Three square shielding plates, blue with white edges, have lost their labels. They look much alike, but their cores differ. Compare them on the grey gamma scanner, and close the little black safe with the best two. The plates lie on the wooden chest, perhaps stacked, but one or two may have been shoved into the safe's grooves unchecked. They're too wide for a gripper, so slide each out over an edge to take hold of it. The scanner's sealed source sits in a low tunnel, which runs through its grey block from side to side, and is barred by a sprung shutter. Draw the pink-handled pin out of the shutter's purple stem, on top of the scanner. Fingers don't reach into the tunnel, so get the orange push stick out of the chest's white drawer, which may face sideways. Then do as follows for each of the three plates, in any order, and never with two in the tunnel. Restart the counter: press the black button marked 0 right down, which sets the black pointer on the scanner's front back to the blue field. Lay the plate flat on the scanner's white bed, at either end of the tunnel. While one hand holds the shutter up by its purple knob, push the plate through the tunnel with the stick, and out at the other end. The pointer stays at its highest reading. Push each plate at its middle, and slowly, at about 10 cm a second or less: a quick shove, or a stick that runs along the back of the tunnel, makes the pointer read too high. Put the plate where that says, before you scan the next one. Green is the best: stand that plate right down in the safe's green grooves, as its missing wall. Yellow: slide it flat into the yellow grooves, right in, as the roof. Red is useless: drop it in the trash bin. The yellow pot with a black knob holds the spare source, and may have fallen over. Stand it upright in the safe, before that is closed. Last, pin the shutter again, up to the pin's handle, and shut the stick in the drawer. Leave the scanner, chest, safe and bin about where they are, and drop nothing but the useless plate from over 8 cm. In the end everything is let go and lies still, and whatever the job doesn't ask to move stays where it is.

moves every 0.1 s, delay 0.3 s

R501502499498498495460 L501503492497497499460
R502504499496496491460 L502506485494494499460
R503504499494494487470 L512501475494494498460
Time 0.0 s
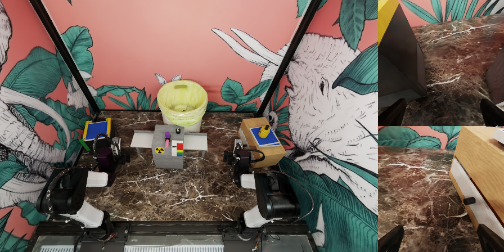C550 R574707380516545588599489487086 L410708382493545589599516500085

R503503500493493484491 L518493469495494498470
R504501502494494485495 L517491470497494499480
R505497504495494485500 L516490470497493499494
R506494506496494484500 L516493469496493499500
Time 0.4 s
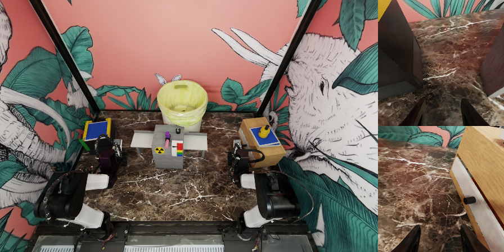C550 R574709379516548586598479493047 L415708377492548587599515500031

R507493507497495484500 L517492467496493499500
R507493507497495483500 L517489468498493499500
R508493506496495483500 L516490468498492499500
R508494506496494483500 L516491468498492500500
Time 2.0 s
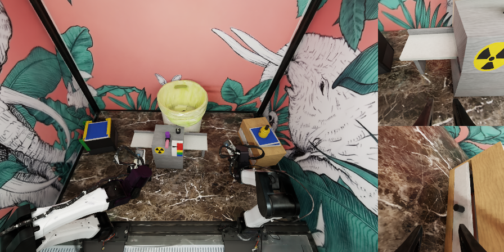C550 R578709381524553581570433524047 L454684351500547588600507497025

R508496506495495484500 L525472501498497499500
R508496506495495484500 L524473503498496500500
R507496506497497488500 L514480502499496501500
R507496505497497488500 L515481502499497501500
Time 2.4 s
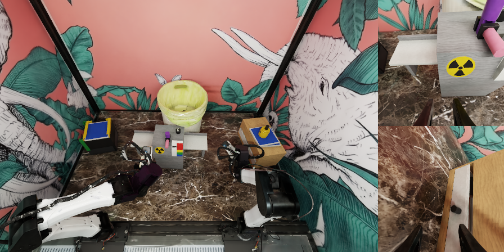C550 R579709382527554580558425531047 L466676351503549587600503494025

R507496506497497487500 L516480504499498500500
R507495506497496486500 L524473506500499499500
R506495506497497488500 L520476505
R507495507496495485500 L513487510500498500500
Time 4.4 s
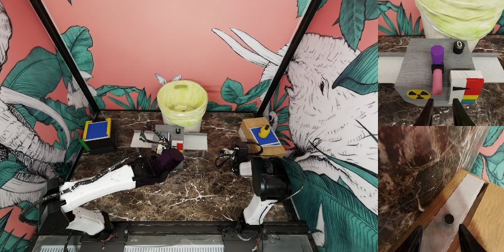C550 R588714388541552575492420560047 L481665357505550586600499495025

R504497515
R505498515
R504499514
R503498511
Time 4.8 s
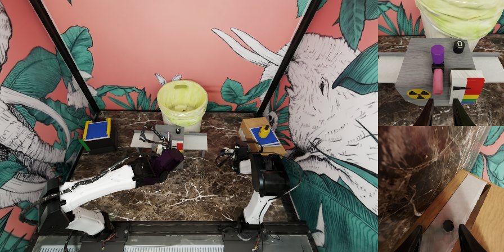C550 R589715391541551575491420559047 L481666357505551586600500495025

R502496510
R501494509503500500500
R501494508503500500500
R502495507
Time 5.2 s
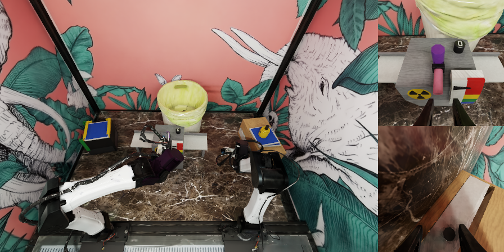C550 R589716392541552575491420560047 L481665357504551586600500495025

R501496507
R501496506
R501497504
R501498502
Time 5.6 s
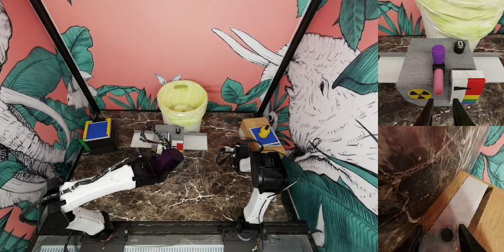C550 R590715394541551576491419558047 L481665357504551586600500495025

hold
hold
hold
hold
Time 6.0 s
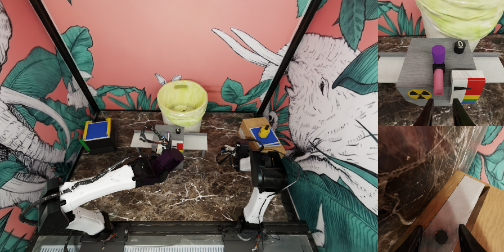C550 R590715394541550577492419557047 L481665357504551586600500495025

R500500500500500500460 L499502507
R500500500500500500460 L498504513
R500500500500500500474 L498509521
R500501499500500500487 L499516525499501501500
R499502499499499500487 L503518518498502502500
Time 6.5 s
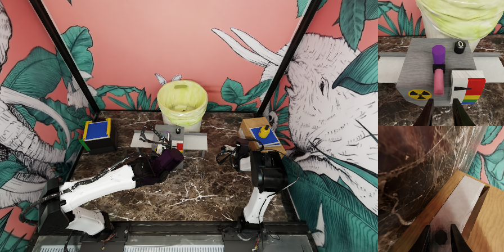C550 R590714395541549577491418557015 L479665359503550587600500497025

R498503499499499501487 L507520510497504503500
R491504498498496503490 L508520503497504503500
R484505497498493505490 L507518501497504502500
R472505495498489508490 L505518501497503502500
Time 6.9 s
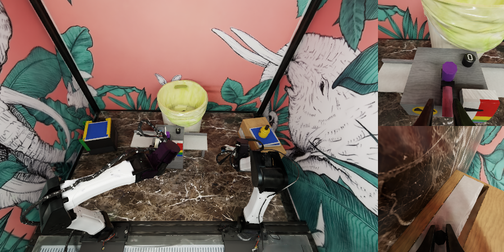C550 R590714395541549577491418557015 L478665364502549587600499499025

R460504493497485511490 L505517501497503502500
R450504491497481513490 L504515501497502502500
R443504490496479514490 L503509501
R450504491497481513490 L501504500
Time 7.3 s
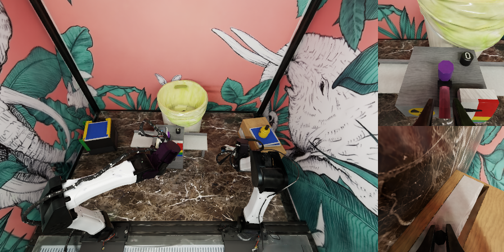C550 R589714394539550577492418557015 L479667364503549587600499497025

R454504491497482512490
R456503492498483512490
R456503491498483511490
R457504491498484511490
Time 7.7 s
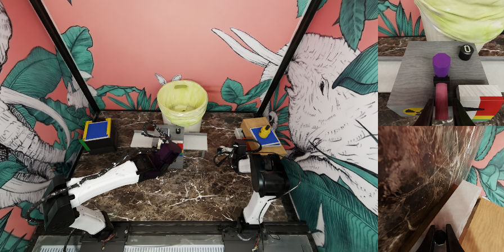C550 R580714393527553580492418557015 L480669364504551586600501495025

R463504492498486509490
R465503493498487509490
R466503493498487509490
R466502493498488509490
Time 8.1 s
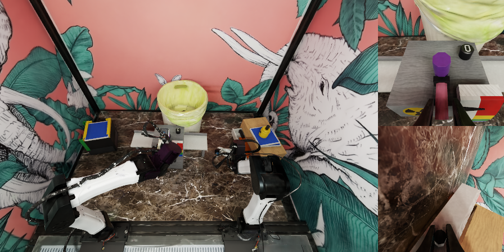C550 R576714392521554581492418557015 L480669364504551586600501495025

R465502493498488509490
R465502492498487508490
R467502493498488508490
R470502493498489508490
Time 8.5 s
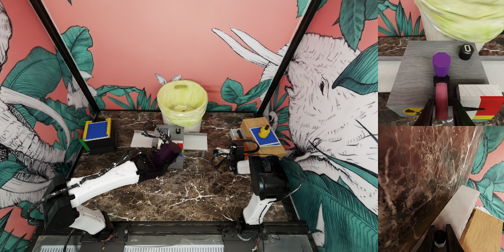C550 R573714392518555581492418557015 L480669364504551586600501495025

R472502494498489507490
R474502494499489507490
R474502494499489507490
R474502494499490507490
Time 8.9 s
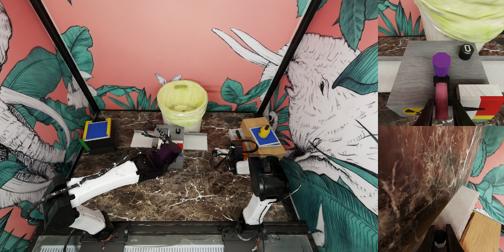C550 R572714392516556581492419557015 L480669364504551586600501495025

R477502494499491506490
R483502495499493505490
R487503496498493504490
R488503498498494504490
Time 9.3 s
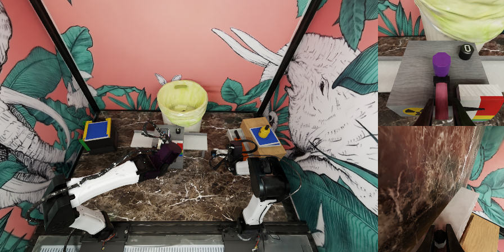C550 R569714391513556582492418557015 L480669364504551586600501495025

R489503499498494503490
R490503499498495503490
R490503499498495503490
R490503499498495503490
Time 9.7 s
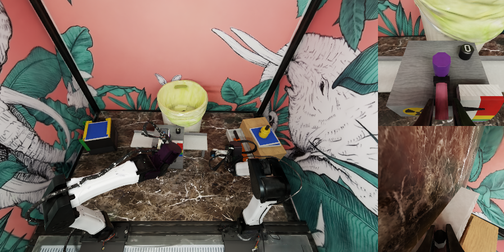C550 R568714391511556582492418557015 L480669364504551586600501495025

R491503499498495503490
R491503499499495503490
R491503499499495502490
R491503499499495502490
R491503499499495502490
R491503499499495502490
R492503499499495502490
R492503500499495503490
R491503500499495503490
R492503500499495503490
R492502500499495503490
R492503499499495503490
R489503499499496503490 L500500500500500500475
R486502499499496503490 L500500500500500500475
R484502498499496503490 L500500500500500500487
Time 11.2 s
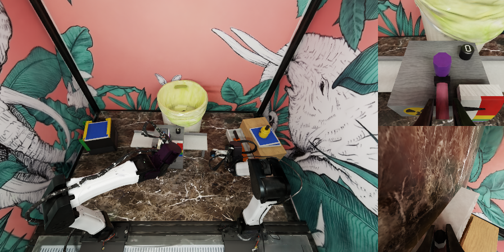C550 R568714391511556582492418557015 L480669364504551586600501495020

R481502498499495503490 L500500500500500500487
R483502498499495503490 L498501498500499500487
R485502499499496503490 L497501496
R487505497498496502523 L496501488500498500490
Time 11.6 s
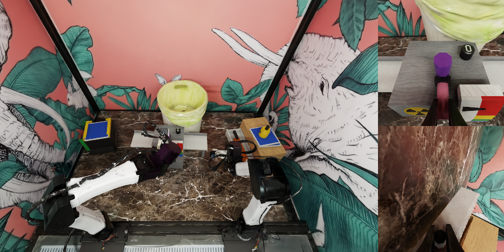C550 R567714390511556582492418557015 L480669364503551586600501496014

R488508496496496502523 L496502479
R489502488495497503518 L495502474
R516489487499508498500 L495502471
R534470490504515498500 L495501476500500502490
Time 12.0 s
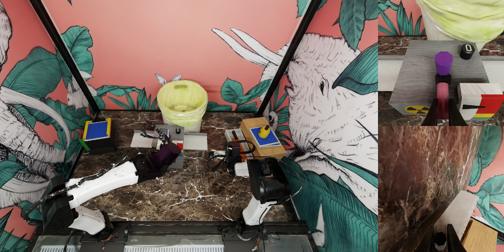C550 R557716388496560580489420559036 L479669362504551586600500496014

R543452496509519500500 L495501479
R545453502511521500500 L495500485500501502490
R557459507509526501500 L493499491
R565467509507530502500 L489498496500501501490
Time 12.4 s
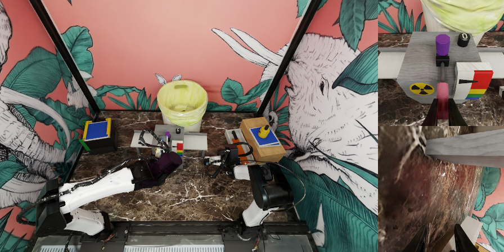C550 R551713381482563576489422562036 L478669354504551586600501495014

R573466512506534503500 L486497499500502500490
R563467513507531500500 L490498500
R556467518506533501500 L491498510
R553470521503536502500 L493499518500502500490
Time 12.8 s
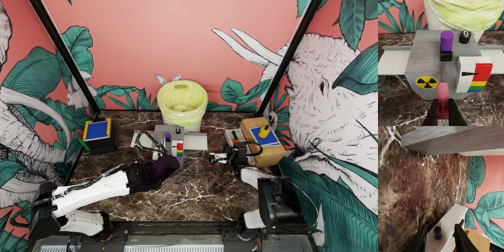C550 R558705380483560578501421561036 L475667352505550586600500495014

R550476523499540503500 L492501529
R547482524496543502500 L494501535500502500490
R545491522493545502500 L500501535
R543497519490545501500 L506503533500504500490
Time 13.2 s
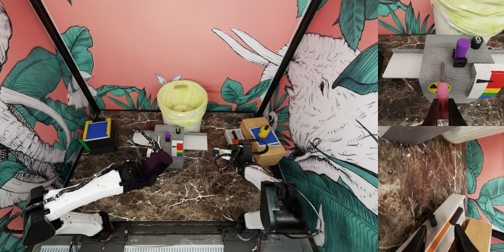C550 R562700383486560579516423562036 L469667357502550586600501498014

R545496518491546500500 L511509524499505500490
R545493518491545499500 L513511516500505500490
R544492518492545498500 L514506509501505498490
R544492518492544497500 L512504505501505499490
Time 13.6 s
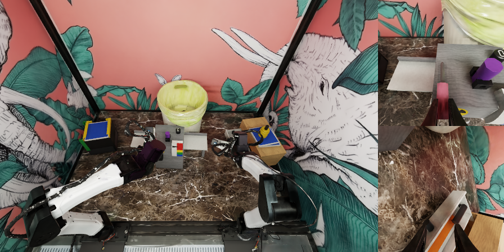C550 R561700388494571570537436567036 L465669366499551586600502500014

R544492518492543496500 L510505504500504499490
R544492517492542495500 L509505504499503500490
R545491517493542494500 L509505503499503500490
R545490517493541492500 L508505503499503500490
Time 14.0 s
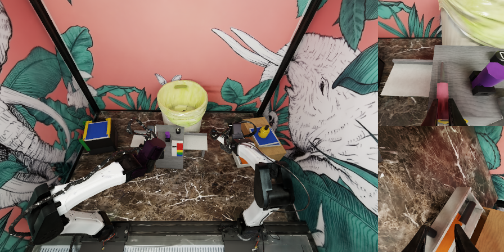C550 R560701393501581559558452566036 L466669368501550587600501498014

R546489516493541491500 L507504503
R547488516493540489500 L505501502
R549488514493540488500 L503500501
R550488513492540486500
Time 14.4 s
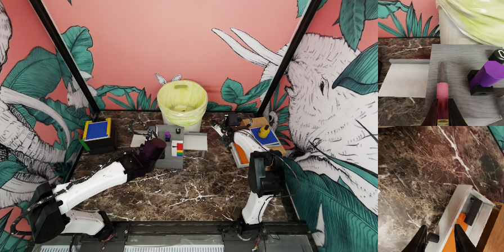C550 R560701399505589545576467556036 L468670368503551586600501496014

R551488514493538485500
R551488514495534484500
R552489511497530483500
R552493507499525482500
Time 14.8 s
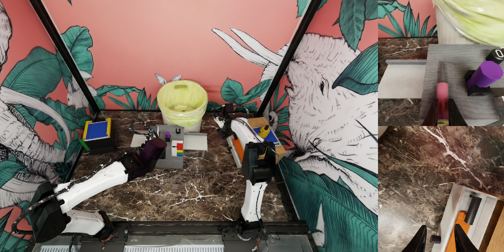C550 R560700404509594532589478540036 L468670369503551586600501496014

R552497505500520480500
R553499506502517480500
R554499510503516479500
R553498514505515479500
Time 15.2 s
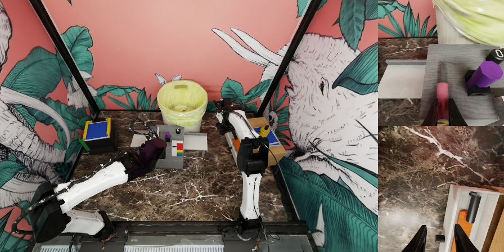C550 R560700405510597523594484529036 L468670369503551586600501496014

R553497515505514479500
R551495514506513479500
R551492514506513479500
R550490513507512479500
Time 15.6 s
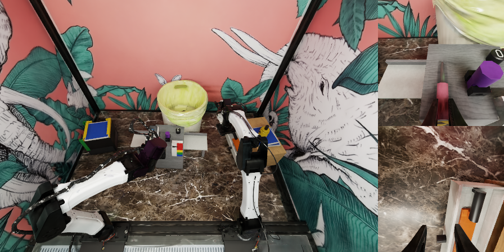C550 R561703405510598519595485527036 L468670369503551586600501496014

R549490513507512479500
R549490513507512479500
R549490513507512479500
R547490512506511479500
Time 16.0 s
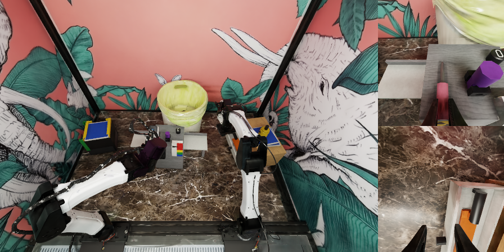C550 R562703405511598519595485526036 L468670369503551586600501496014

R540491510505508480500
R531492506504505481500
R524493502502504483500
R521494501501503485500
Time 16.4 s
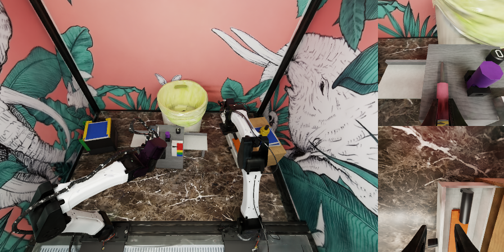C550 R568702408516597521596480519036 L468670369503551586600501496014

R518495499500503488500
R516496499500502490500
R512497499500501492500
R509497499500501494500
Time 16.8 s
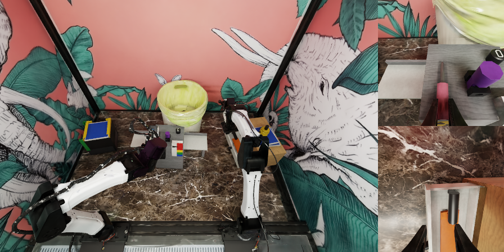C550 R572702409524594522595472516036 L468670369503551586600501496014

R506498499500500496500
R504499499
hold
hold
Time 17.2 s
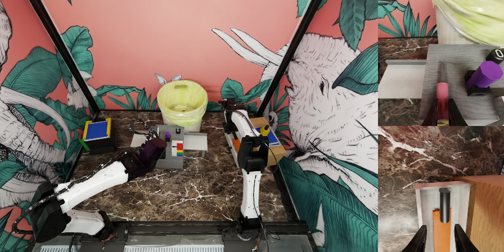C550 R574701409529593522593467515036 L468670369503551586600501496014

hold
hold
hold
hold
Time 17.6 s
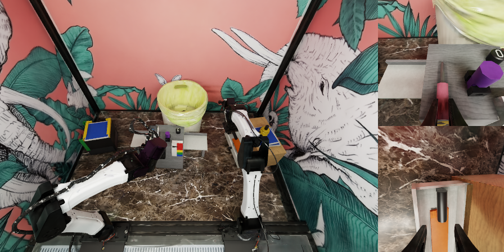C550 R574701409530593522593466515036 L468670369503551586600501496014

hold
hold
R499499500
R499498500
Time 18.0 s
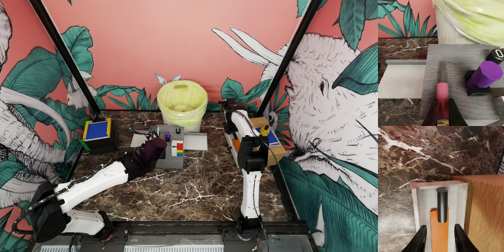C550 R574701408530593522593466515036 L468670369503551586600501496014

R500500502 L500500500500500500516
R501503504502500500500 L500500500500500500516
R505510505 L499501500500500500514
R508518505500500500500 L498502500499500501500
R511521506 L495503496498499503500
R512523508 L493504492496499505500
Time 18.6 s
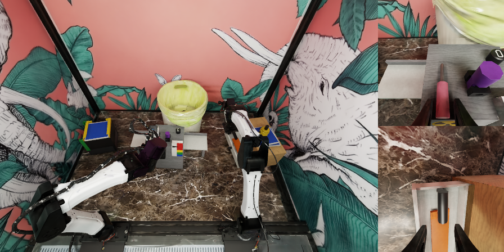C550 R574703409530593523593466515036 L468670369503551586600501496029

R511530507 L496490485496502506500
R509534506 L498477480496505508500
R506527505 L505465482495510511500
R504518504 L507460486494513514500
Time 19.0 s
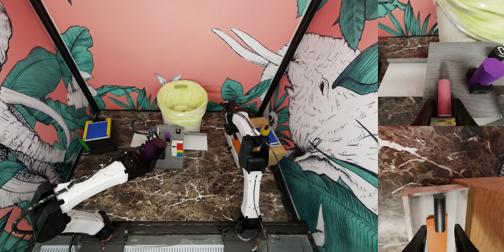C550 R578708410531592523593465515036 L468669367502554584600505494029

R502510503 L510462492493516516500
R501508502 L515472494491519519500
R502509500 L512493494490516518500
R501509499 L515498496490518519500
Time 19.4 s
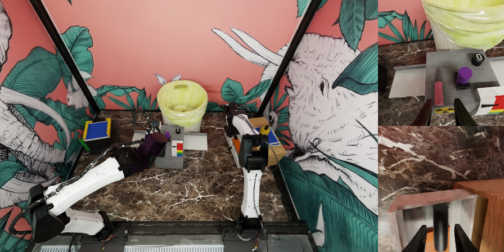C550 R579711411531592524593465515036 L471653365507554584599509486029

R502509499 L517498499490519520500
R501508499 L523497507491521520471
R501505499 L524501513491522519471
L522517517490522521490
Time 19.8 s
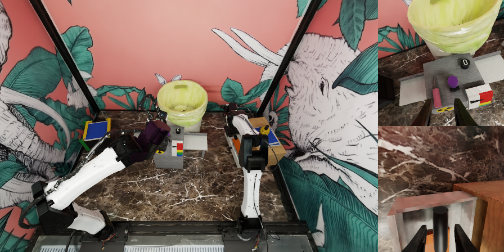C550 R579713411530592523593466515036 L478645367512561579592524468020

L520527522490521521500
L518536524490519520500
L516537522490517517500
L513532519492515514500
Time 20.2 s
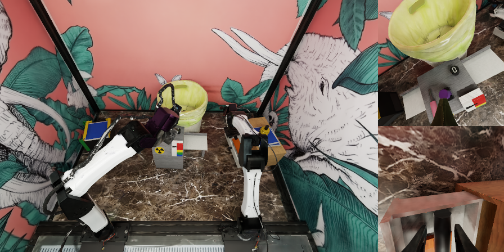C550 R579714411530593522593466515036 L485646374515568572579536450000

L508521511494511509500
L507516509496509507500
L507513509496507506500
L508514511496507505500
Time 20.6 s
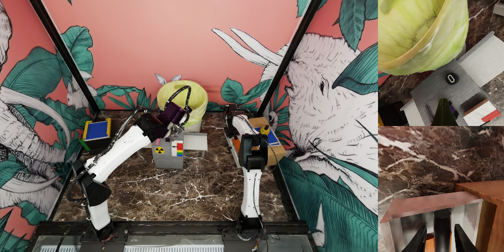C550 R579714411530593522593466515036 L489655380513574566568541440000

L507517510496506505500
L504518507496505505500
L504515506496504504500
L504512506497504503500
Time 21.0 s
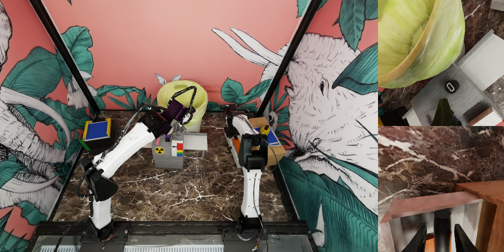C550 R579714411530593522593466515036 L491657383514576564563543435000

L504512507497504503500
L503513506496504504500
L503511505497503503500
L502511502497502502500
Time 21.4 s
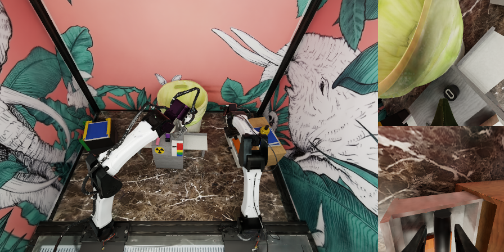C550 R579714411530593522593466515036 L493659385513577562559544433000

L500510500497502502500
L500509500497502501500
L500509500497502501500
L500509500497501501500
